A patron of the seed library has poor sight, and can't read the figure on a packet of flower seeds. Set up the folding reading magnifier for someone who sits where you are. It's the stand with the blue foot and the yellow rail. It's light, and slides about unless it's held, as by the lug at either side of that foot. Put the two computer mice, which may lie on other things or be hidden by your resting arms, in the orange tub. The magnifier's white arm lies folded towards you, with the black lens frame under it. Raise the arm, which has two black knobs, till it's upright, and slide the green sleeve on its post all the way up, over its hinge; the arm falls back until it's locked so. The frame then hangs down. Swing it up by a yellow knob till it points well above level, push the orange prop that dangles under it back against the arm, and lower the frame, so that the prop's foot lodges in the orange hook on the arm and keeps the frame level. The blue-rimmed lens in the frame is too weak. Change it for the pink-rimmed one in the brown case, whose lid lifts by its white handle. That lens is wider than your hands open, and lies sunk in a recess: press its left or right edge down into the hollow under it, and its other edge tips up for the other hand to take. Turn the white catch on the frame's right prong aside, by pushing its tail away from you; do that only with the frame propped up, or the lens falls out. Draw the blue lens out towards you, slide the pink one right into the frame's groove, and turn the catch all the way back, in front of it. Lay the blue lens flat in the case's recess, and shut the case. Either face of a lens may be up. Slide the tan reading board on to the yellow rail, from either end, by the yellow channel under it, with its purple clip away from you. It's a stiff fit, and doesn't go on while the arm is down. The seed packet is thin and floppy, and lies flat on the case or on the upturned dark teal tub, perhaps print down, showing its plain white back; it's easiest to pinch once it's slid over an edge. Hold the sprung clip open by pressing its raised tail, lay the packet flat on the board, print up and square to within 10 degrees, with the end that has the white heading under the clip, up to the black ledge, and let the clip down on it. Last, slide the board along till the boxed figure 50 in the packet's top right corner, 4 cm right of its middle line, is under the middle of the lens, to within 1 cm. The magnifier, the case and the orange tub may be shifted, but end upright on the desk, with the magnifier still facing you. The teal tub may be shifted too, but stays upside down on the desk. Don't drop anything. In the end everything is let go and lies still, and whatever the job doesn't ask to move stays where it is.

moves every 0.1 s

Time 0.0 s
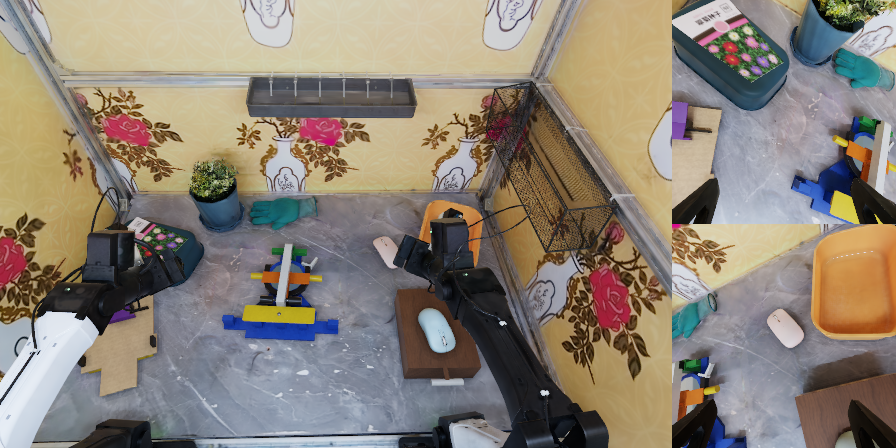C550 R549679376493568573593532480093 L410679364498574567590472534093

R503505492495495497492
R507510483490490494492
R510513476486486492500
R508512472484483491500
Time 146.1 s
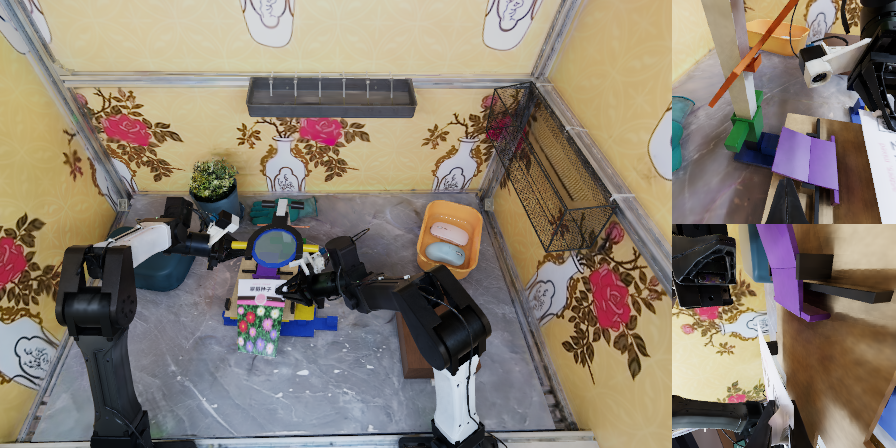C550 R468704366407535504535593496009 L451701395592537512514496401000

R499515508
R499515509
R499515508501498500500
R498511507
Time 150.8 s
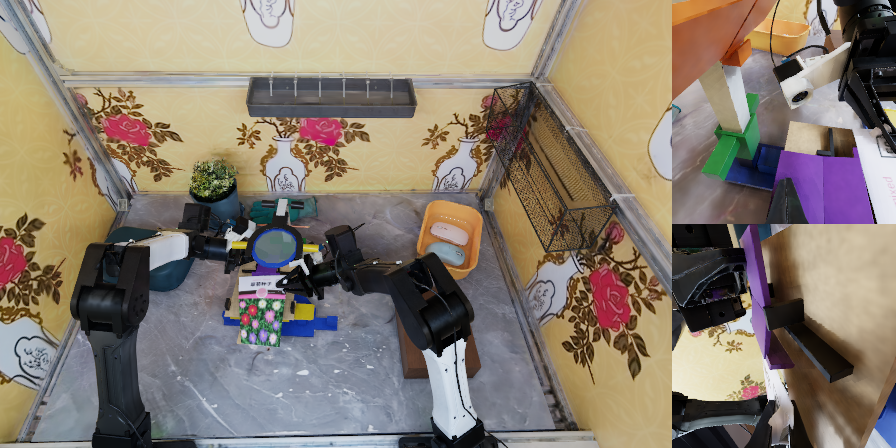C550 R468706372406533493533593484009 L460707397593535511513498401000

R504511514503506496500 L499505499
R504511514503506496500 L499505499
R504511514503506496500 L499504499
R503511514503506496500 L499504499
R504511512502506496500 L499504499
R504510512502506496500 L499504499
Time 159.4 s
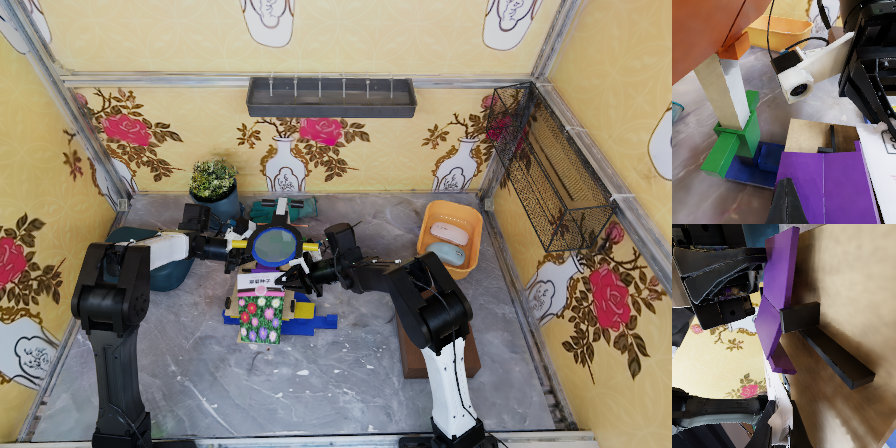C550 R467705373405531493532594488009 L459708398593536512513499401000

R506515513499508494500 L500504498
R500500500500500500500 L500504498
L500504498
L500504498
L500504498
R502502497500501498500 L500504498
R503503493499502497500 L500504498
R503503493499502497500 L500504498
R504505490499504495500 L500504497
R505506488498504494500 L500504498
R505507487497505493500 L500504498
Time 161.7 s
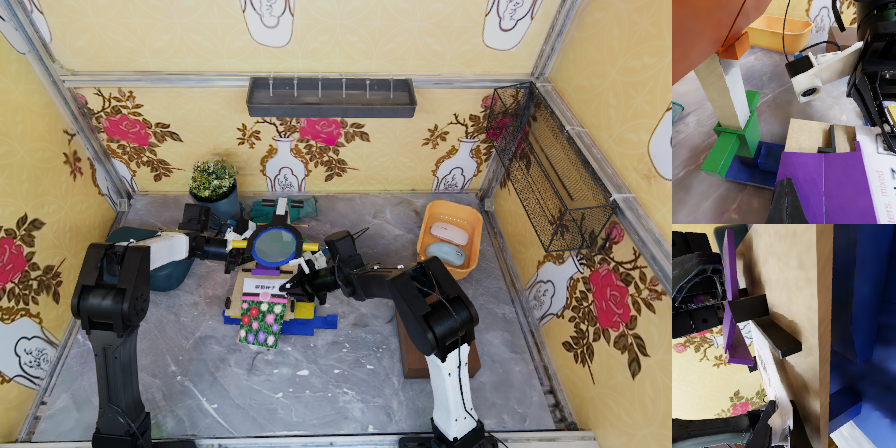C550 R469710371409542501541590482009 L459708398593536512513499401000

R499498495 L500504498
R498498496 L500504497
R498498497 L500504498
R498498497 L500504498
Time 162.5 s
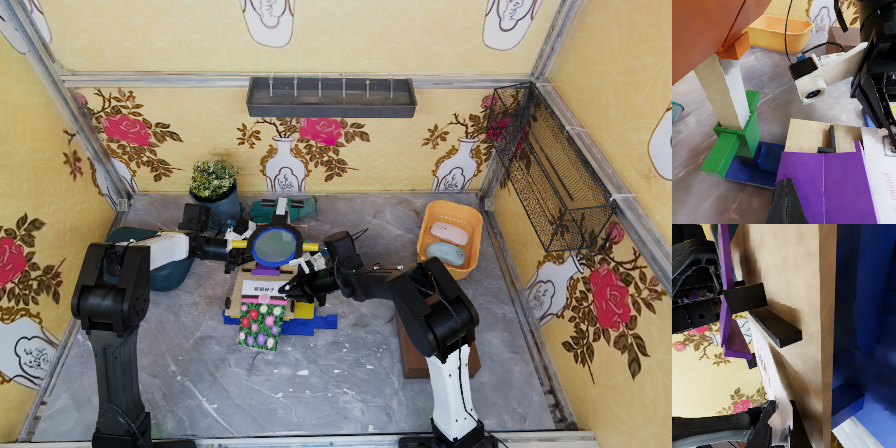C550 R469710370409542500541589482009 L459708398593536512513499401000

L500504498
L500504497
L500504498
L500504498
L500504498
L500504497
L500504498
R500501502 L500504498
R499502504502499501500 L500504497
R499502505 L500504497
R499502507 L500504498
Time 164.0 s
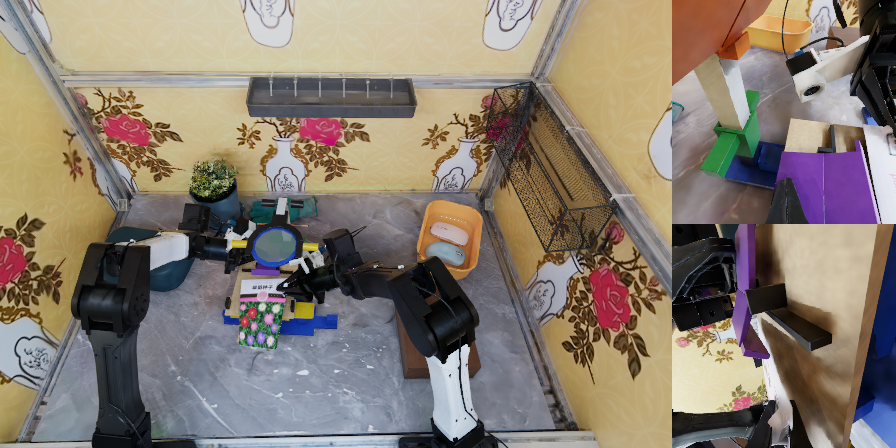C550 R468708371408540499539591484009 L459708398593536512513499401000

R501510510 L500504497
R502512510 L500504498
R502514509 L500504498
R502514509 L500504498
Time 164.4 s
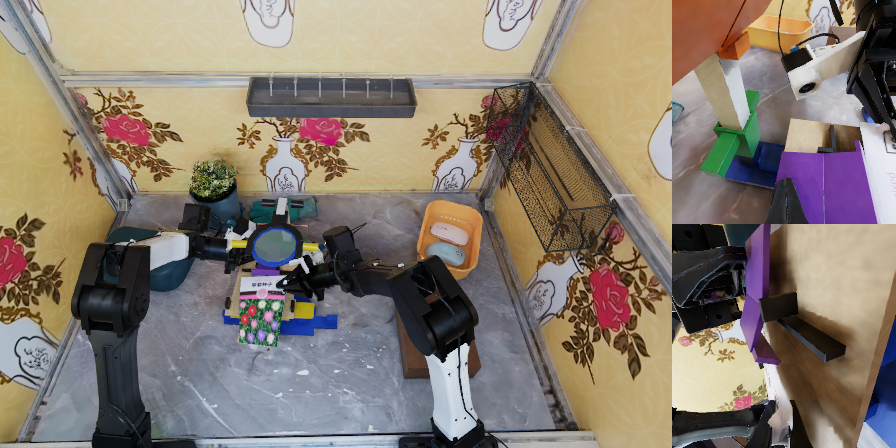C550 R468707372408539499539591485009 L459708398593536512513499401000

R502514509499501498500 L500504498
R503514509499502497500 L500504497
R503514509499502497500 L500504497
R503514509499502497500 L500504498
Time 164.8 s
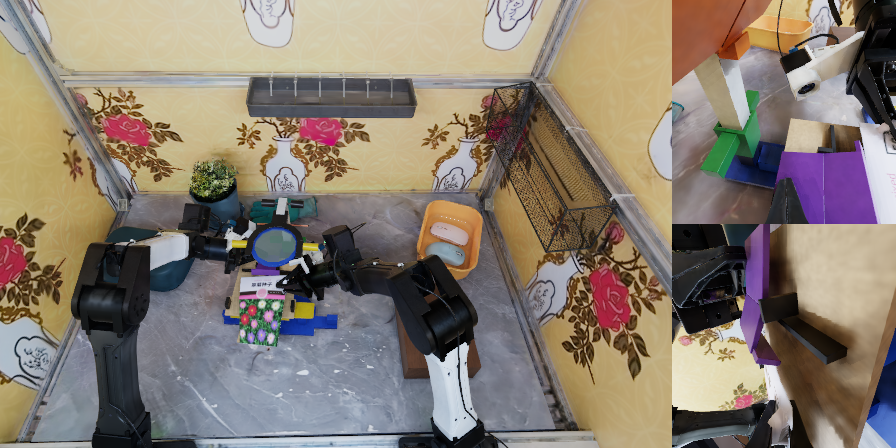C550 R468707372408539498539591484009 L459708398593536512513499401000

R503514508500502497500 L500504497
R503514509500502498500 L500504497
R503514508500502498500 L500504498
R503512508500503497500 L500504498
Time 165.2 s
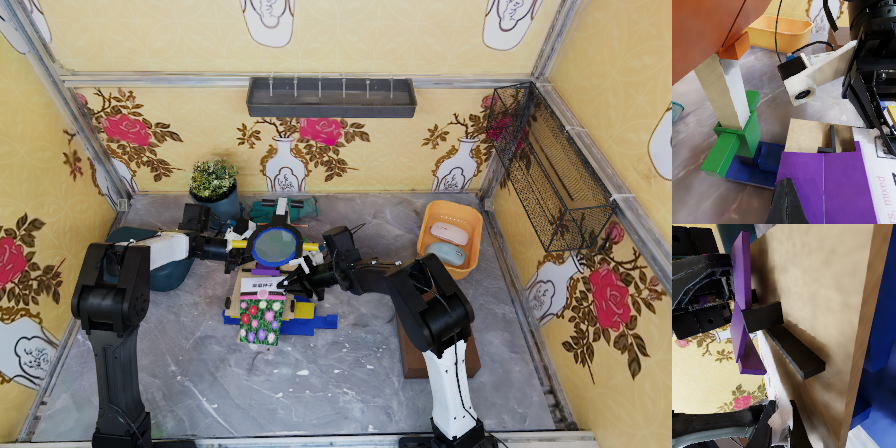C550 R468710373408540498540590483009 L459708398593536512513499401000

R502505506 L500504497
L500504497
L500504497
R499500497 L500504498
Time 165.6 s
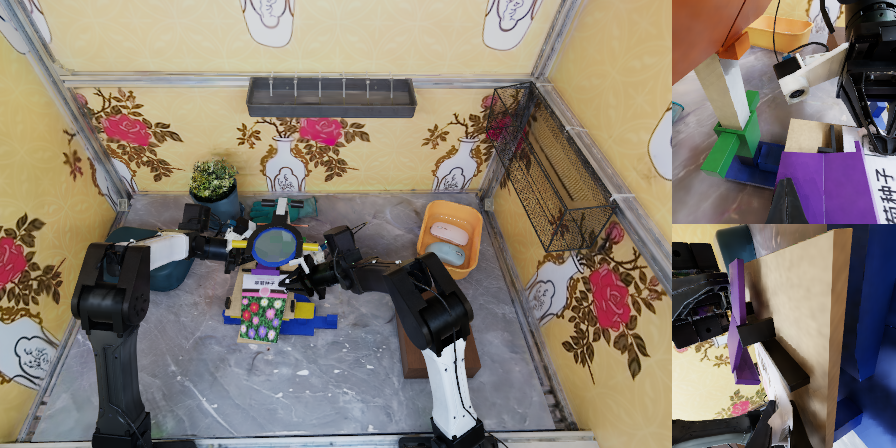C550 R469710375409541500540590484009 L459708398593536512513499401000

R499500497 L500504497
R500500497 L500504498
R500500498 L500504497
L500504497
L500504497
L500504497
R501500500 L500504498
R501500502 L500504497
R501500504 L500504498
R500500505 L500504498
R500499506 L500504497
R500499507 L500504497
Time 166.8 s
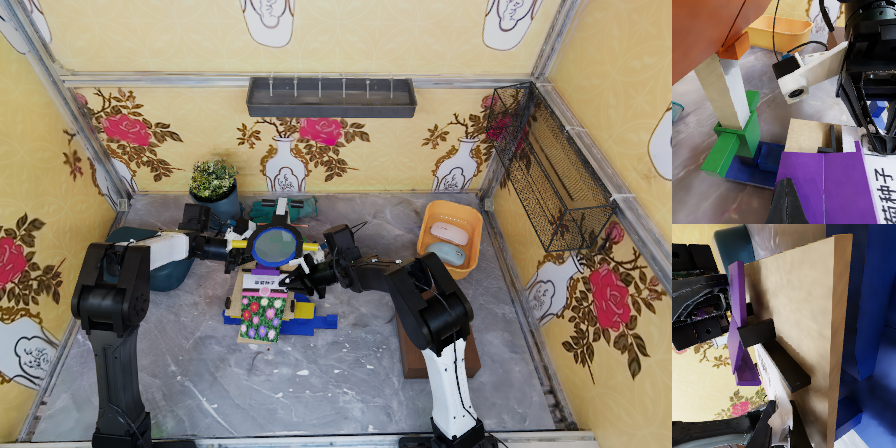C550 R469710375409542500541589483009 L459708398593536512513499401000

R500500506 L500504498
R499500505 L500504498
R499500504 L500504497
R499500504 L500504498
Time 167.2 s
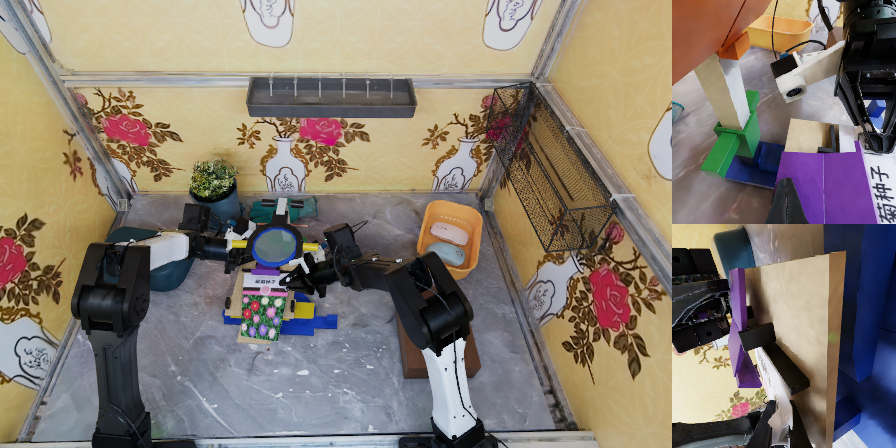C550 R469710376409542500542589483009 L459708398593536512513499401000

R499500504 L500504497
R499500503 L500504497
L500504497
L500504498
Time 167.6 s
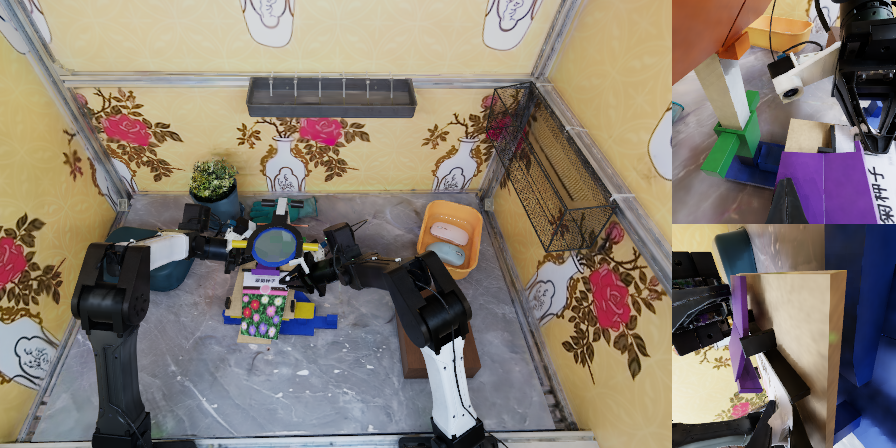C550 R469710377409542500541589483009 L459708398593536512513499401000

L500504498
L500504498
L500504498
L500504498
L500504497
R498498500 L500504498
R497498501 L500504498
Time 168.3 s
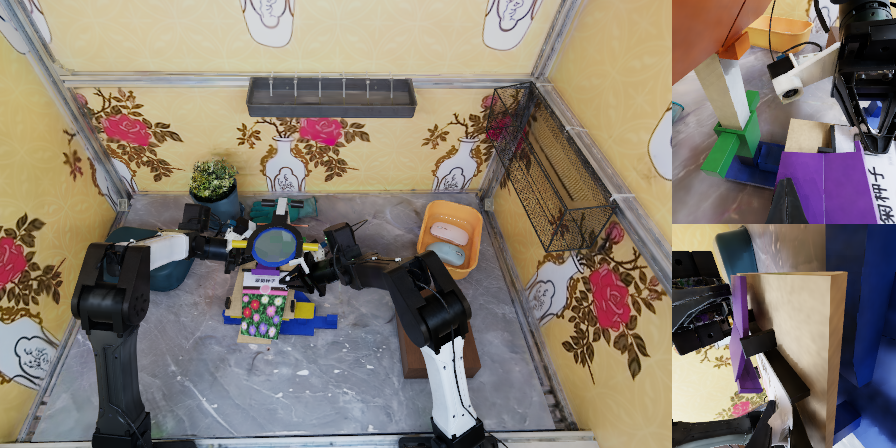C550 R469710377409541499541590483009 L459708398593536512513499401000

R498495501500500501514 L500504497
R498492500500500501510 L500504498
R498494500500501500505 L500504497
R500498499 L500504497
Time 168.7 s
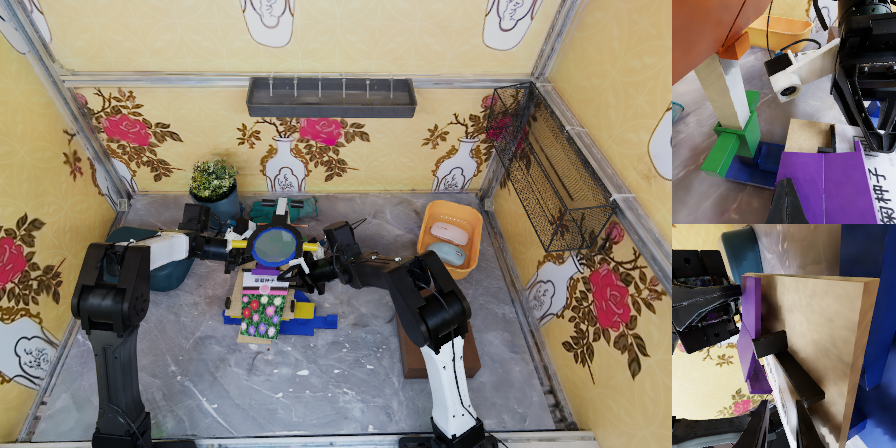C550 R468709377408540499540590484019 L459708398593536512513499401000

R507498499 L500504497
R514498499 L500504498
R520498499 L500504497
R523498496 L500504498
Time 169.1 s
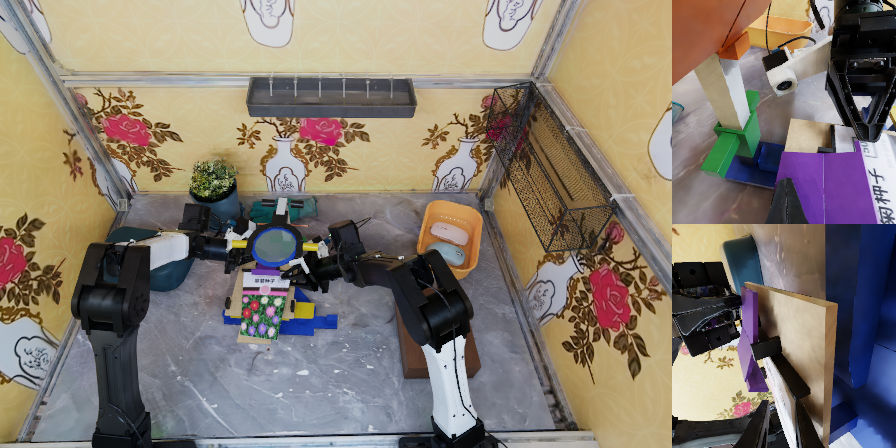C550 R471709379408540501539591484018 L459708398593536512513499401000

R527493492 L500500497
R529490490 L500497497
R529487489498499498500 L500495497
R524485489 L500492497
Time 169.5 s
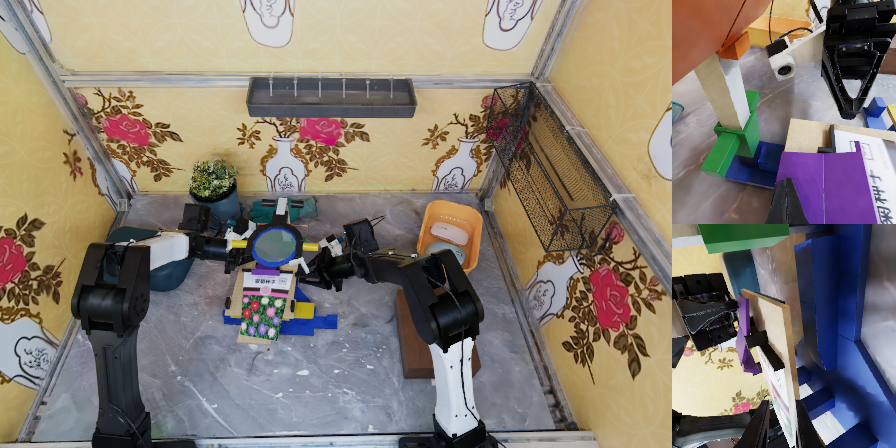C550 R480709380409542503541590483018 L459708398593536512513499401000

R517483487499497500500 L500491497
R512483486499496501500 L500490497
R508485486499496501500 L500487497
R504486488500497501500 L500484497
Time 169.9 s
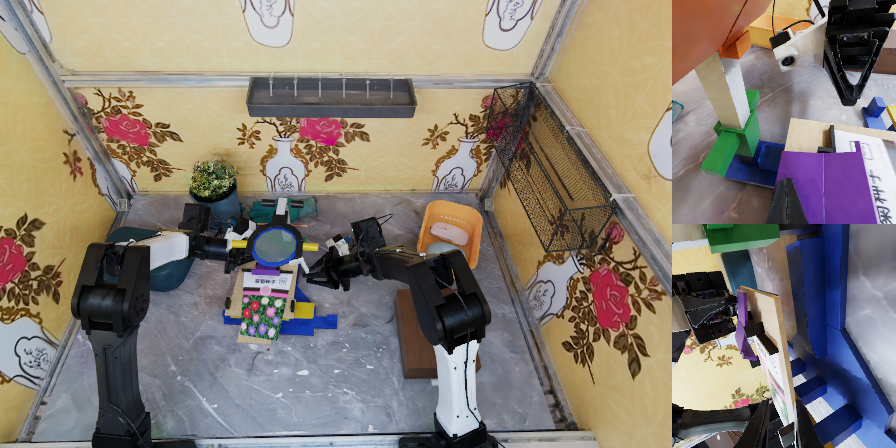C550 R484709380410543501542589482018 L459708398592536512514498401000

R502485489500497502500 L500482497
R500484490501498502500 L500478497
R500484491501498502500 L501476497
R500484491 L501476497
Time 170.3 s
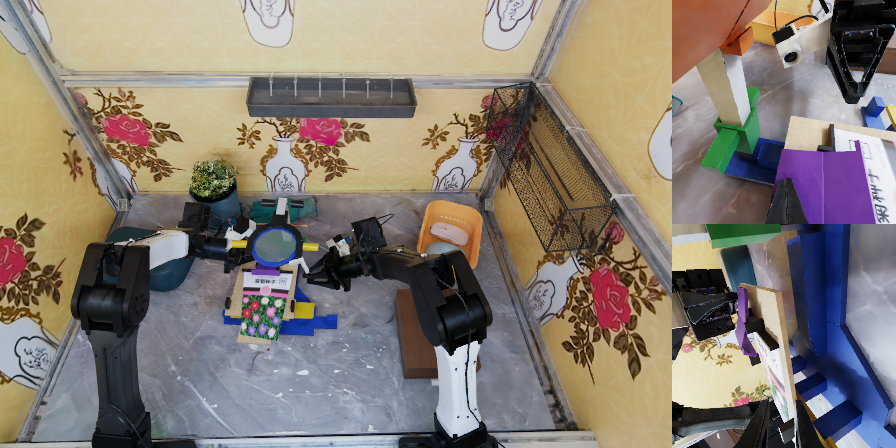C550 R484707379409542501542589483018 L459709397592538512515496401000

R500487492 L501476497502501498500
R500494494 L502476497502502497500
R500502495 L502476498503502497500
R501505497 L502475498503502497500
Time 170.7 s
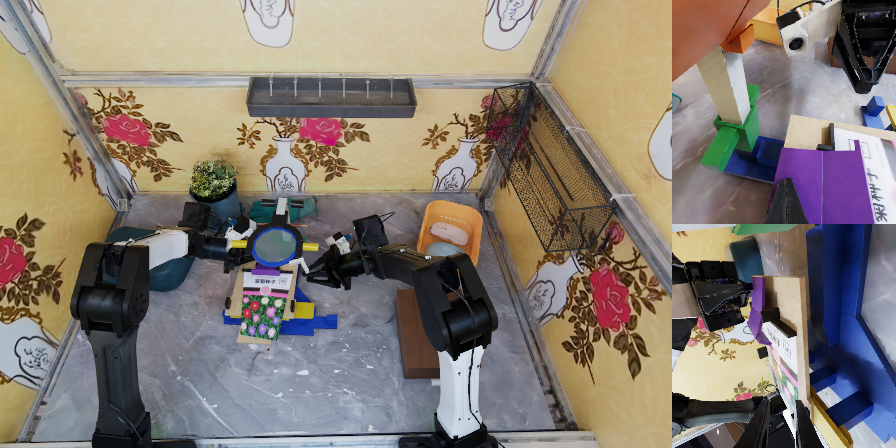C550 R484704377409541500540590484018 L459709397591539512515495401000

R501504499 L502476498503502497500
L502477499504502497500
L502479500505502496500
L503481502505502496500
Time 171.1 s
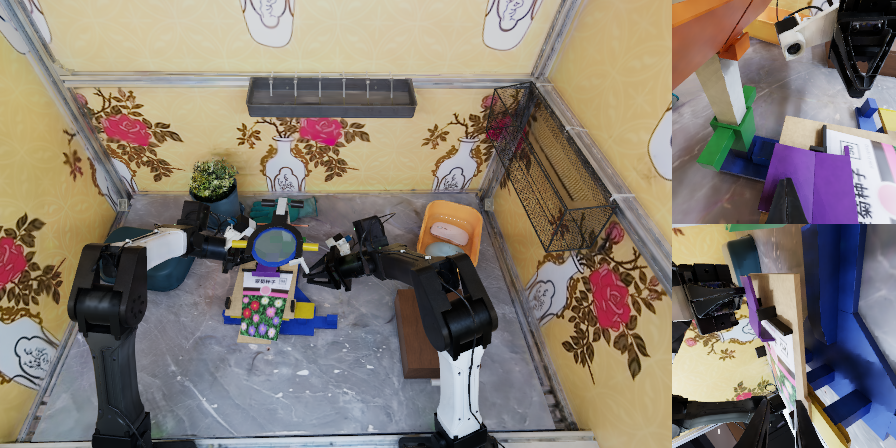C550 R484704377409541500541590483018 L459707396591540511515493401000

L503483503506502496500
L503486504505502497500
L502489504505501497500
L502489504505501497500
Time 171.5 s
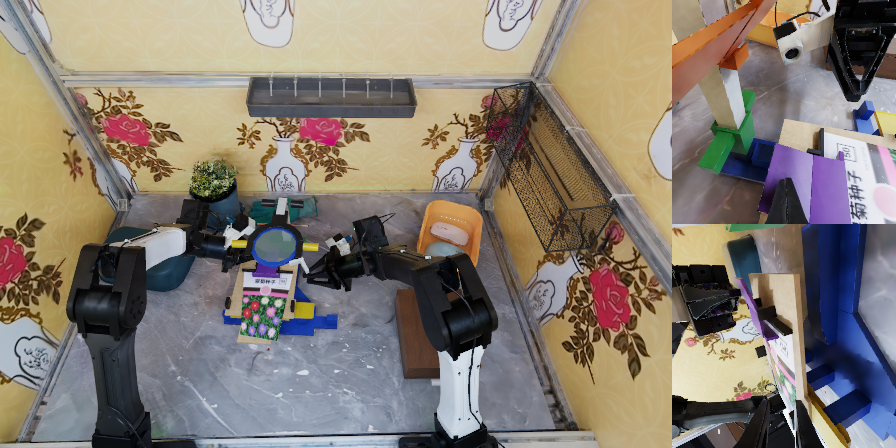C550 R484704377409541500541590483018 L459706396591539511515494401000

L502490503504501497500
L502492503503501498500
L501493502
L500495502
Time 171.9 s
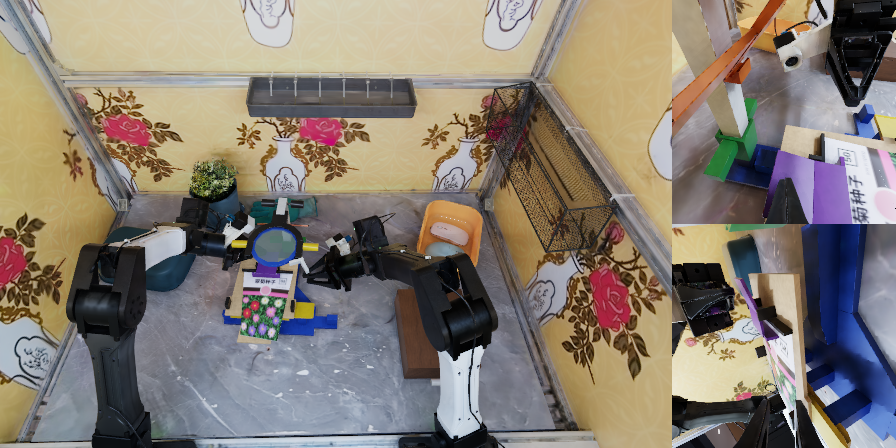C550 R484704377409541500541590483018 L459704397592537511514496401000

L500498501
hold
hold
hold
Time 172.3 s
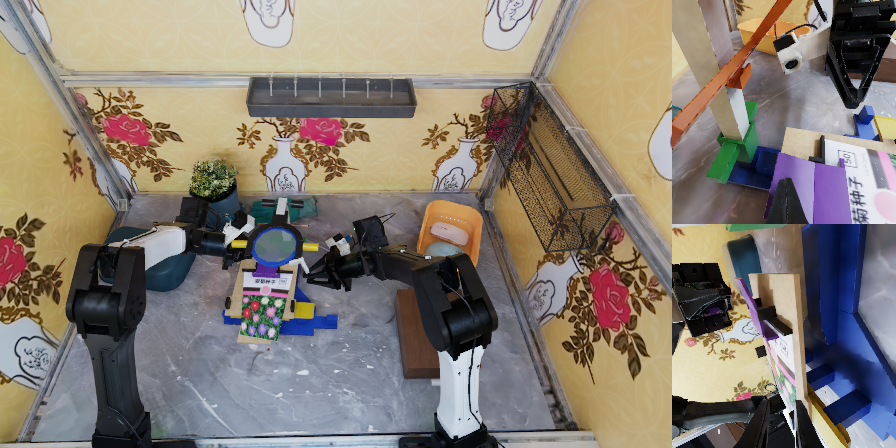C550 R484704377409541500541590483018 L459703397592537511513496401000

R500495487502500497513 L492498499
R501489473503500494513 L484495498
R503484463505500492507 L479493496
R502475458508500490500 L474492495
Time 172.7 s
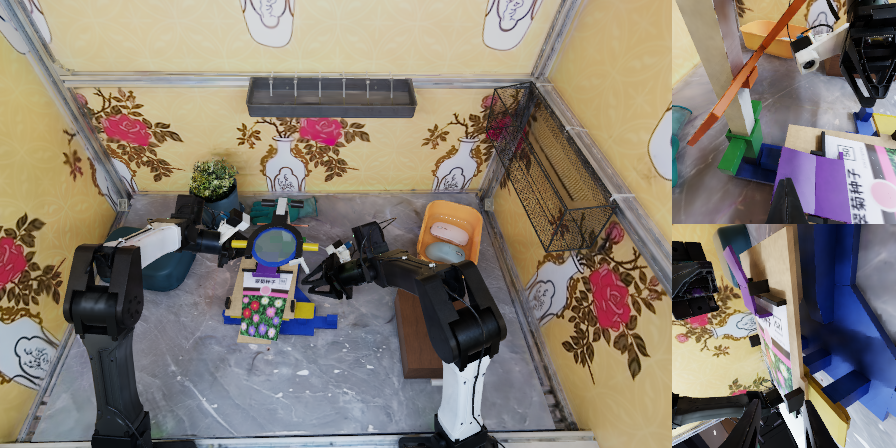C550 R485703369411545499545588485030 L455701397592537512514498401000

R502473460509500489500 L473493492
R505479461508501488500 L475493490
R507484460507502486500 L484497490497501500500
R509487460507502484500 L493500490497501500500
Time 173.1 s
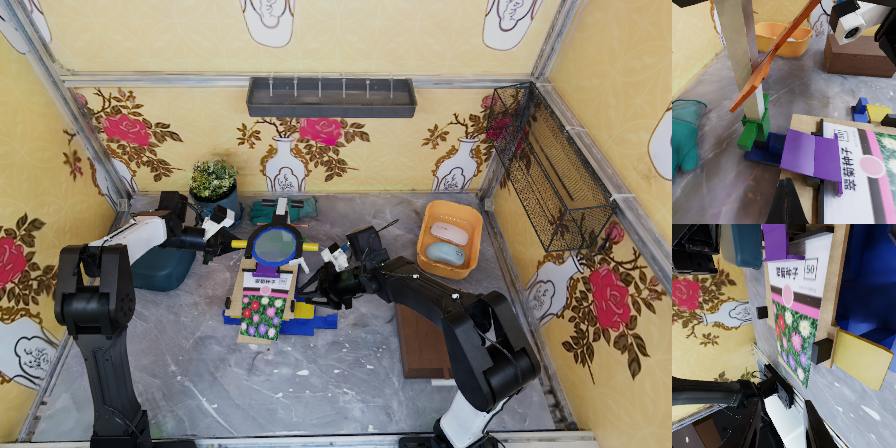C550 R484693356415552501552585495030 L448698397592537513514500401000

R509487460507502484500 L499503491496501500500
R510485462508501482500 L500503492497501500500
R512486462509501480500 L500503493497501500500
R513490472508502481500 L500503494497501500500
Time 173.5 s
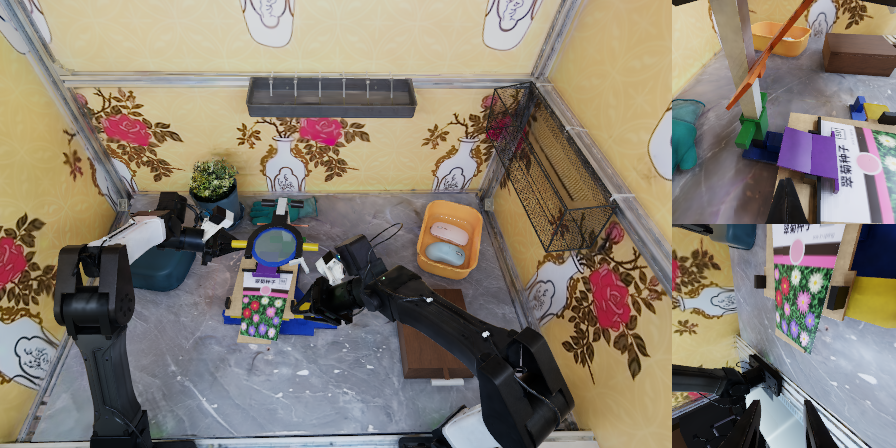C550 R484688343423563503563577504030 L448698397592537512513500401000

R513485480510501481500 L500502495497500500500
R513481486512500479500 L500502497
R512478487514498477500 L500502498
R514477488515497476500 L500502498
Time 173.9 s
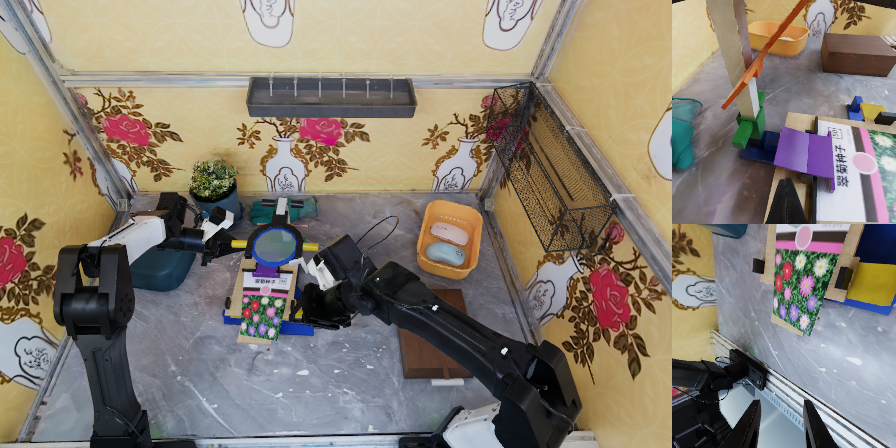C550 R483681337434575508575565516030 L448698396592537512513499401000

R518480494515497476500 L500502498
R520485498514497475500 L500502498
R519490507513497473500 L500502499
R519493512513496472500
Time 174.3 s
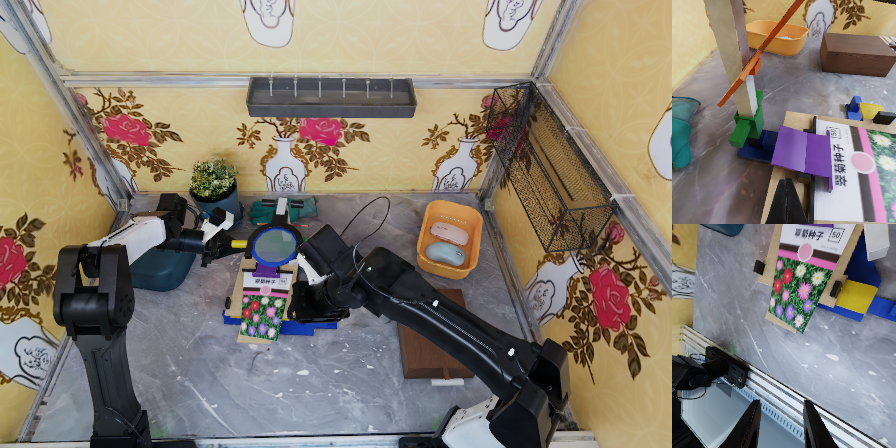C550 R484673337448584515584547529030 L448699395592537511513498401000

R519493522514495473500
R520492528514493473500
R519492534514493474500
R519494534513493476500
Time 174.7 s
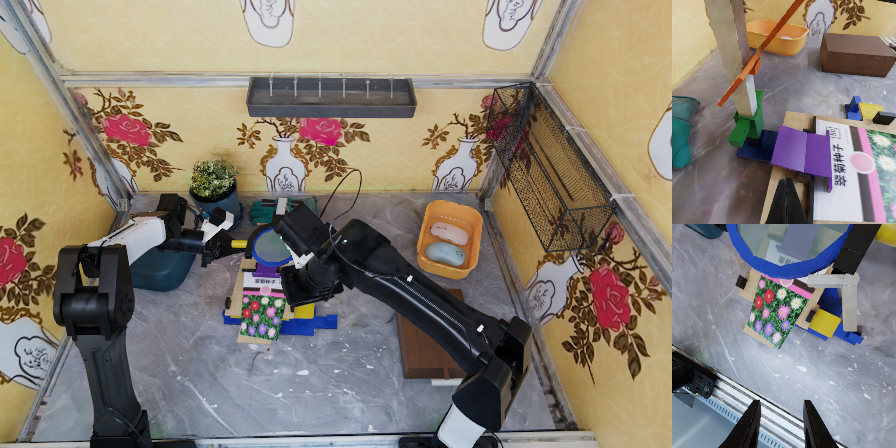C550 R484669346464591522588525541030 L448699395592537511513497401000

R520496530510494479500
R521497525509496482500
R518496521507497485500
R516497517506498487500
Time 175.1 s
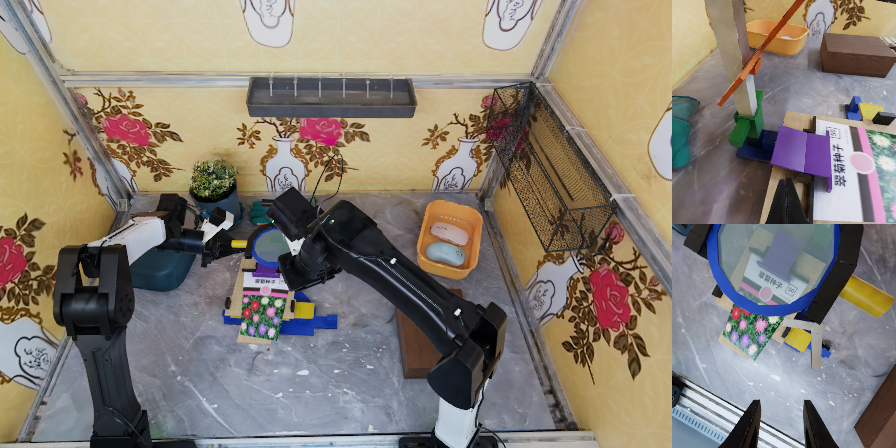C550 R486668354475593527587510548030 L448699395592537511513497401000

R514497516505499489500
R514498514505500490500
R513497512505500491500
R512497512504500491500
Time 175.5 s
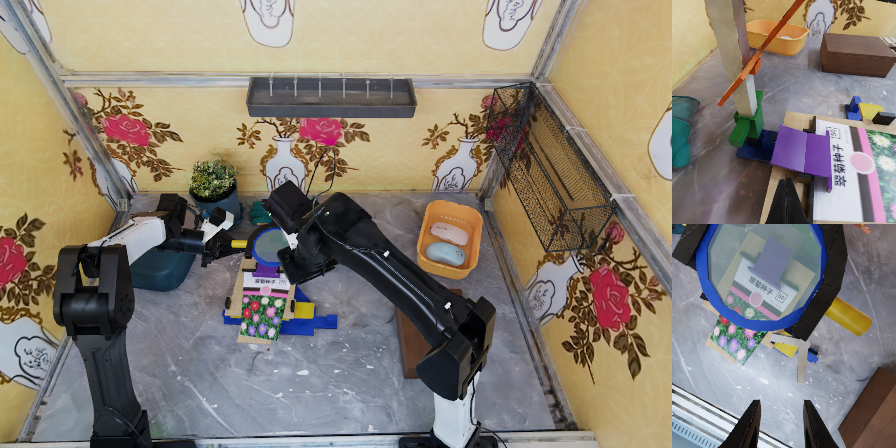C550 R487668357479593529586503551030 L448699395592537511513497401000

R512497512504500492500
R512498512504501492500
R512499508503502493500
R511498505503502494500
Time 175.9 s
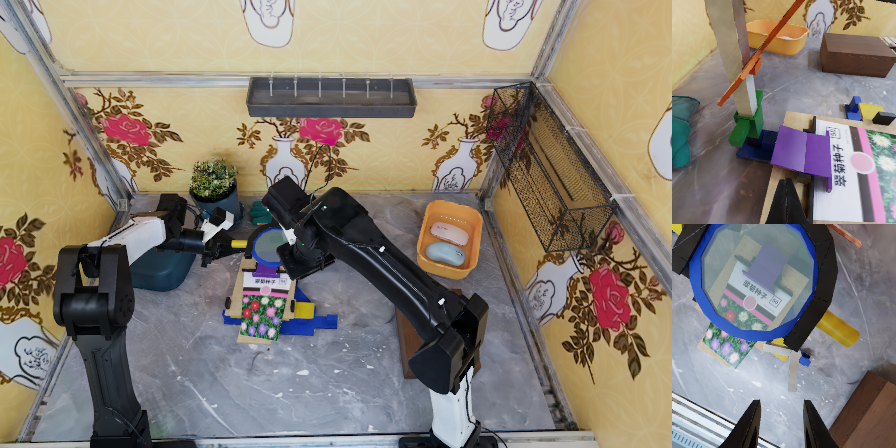C550 R487668360482593531585500552030 L448699395592537511513497401000

R511498504502502495500
R510498503502503496500
R509498503502503496500
R509499503502503496500
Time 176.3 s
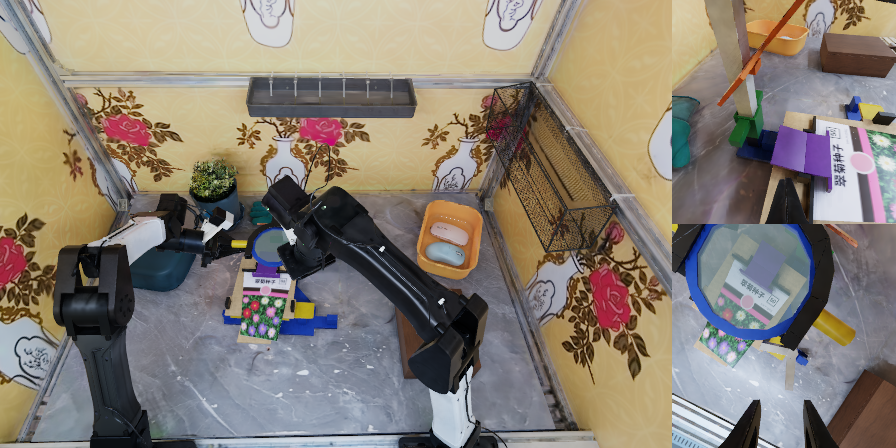C550 R488667360483594531585498553030 L448699395592537511513497401000

R508499503502503497500
R506499502501502498500
R504499501
hold
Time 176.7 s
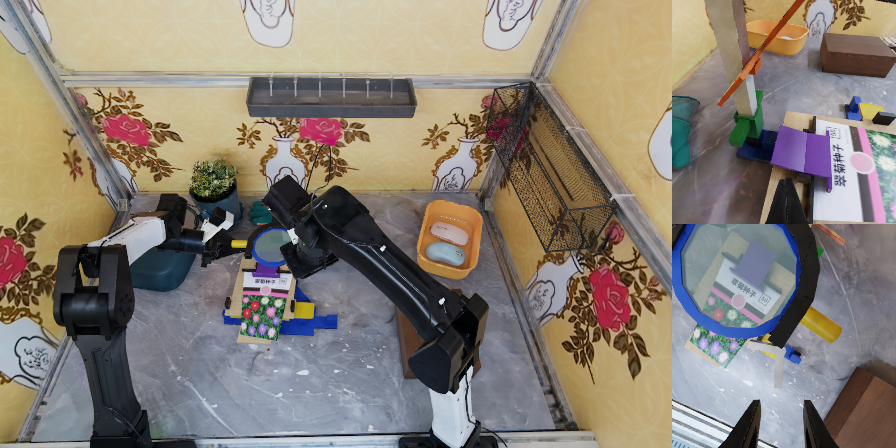C550 R490667361486594533586495551030 L448699395592537511513497401000

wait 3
R498503501
R496507503
R495511504500499501500
R495514506500498501500
